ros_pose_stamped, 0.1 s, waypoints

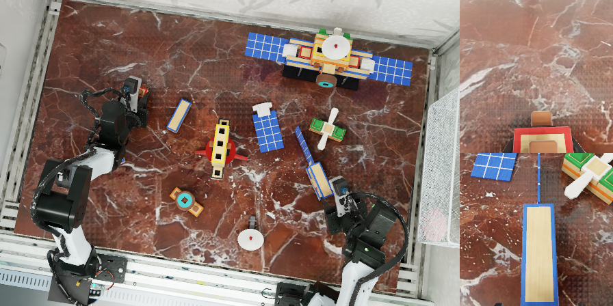R 270 -306 103, 61 36 -71, 51 -86 0, 47. L 487 247 29, 85 -15 -51, -16 -99 2, 31. Camera 126 -62 1361, 17 3 -98, 15 -99 0
right_pose: {position: {x: 0.2698, y: -0.3056, z: 0.1029}, orientation: {x: -0.892, y: -0.242, z: -0.369, w: 0.103}}
right_gripper: {position: 0.0474}
left_pose: {position: {x: 0.4869, y: 0.2474, z: 0.0289}, orientation: {x: 0.867, y: -0.067, z: 0.492, w: 0.048}}
left_gripper: {position: 0.0306}

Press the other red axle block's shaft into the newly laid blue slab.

right_pose: {position: {x: 0.2703, y: -0.3049, z: 0.1025}, orientation: {x: -0.891, y: -0.242, z: -0.369, w: 0.102}}
right_gripper: {position: 0.0479}
left_pose: {position: {x: 0.4531, y: 0.2566, z: 0.0640}, orientation: {x: 0.895, y: 0.065, z: 0.420, w: 0.136}}
left_gripper: {position: 0.0000}
